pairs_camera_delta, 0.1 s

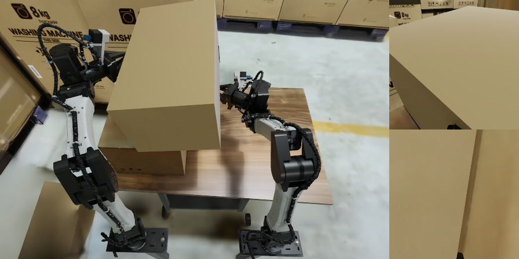R 73 -157 873, -85 -42 32, 13 42 90, 0. L -218 -239 733, 72 -56 41, 70 57 -43, 0. Camera 891, -2 -55 -83

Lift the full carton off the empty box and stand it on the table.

R: position x=-6 y=+8 z=-32 rotation rx=+7.4 ry=-3.5 rz=-4.4 | L: position x=+33 y=+15 z=-6 rotation rx=+0.7 ry=+5.1 rz=+7.6
